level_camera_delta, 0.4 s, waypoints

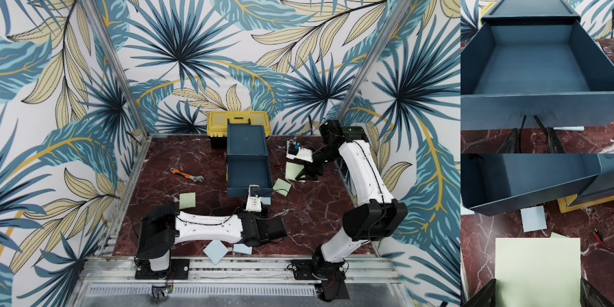R 286 623 435, -46 88 9, 23 1 97, 74. L 97 688 343, 3 38 93, 100 0 -3, 26. Camera 877, 2 77 64, 100 -2 0

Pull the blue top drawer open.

R500500500500500500481 L496501497498499501493
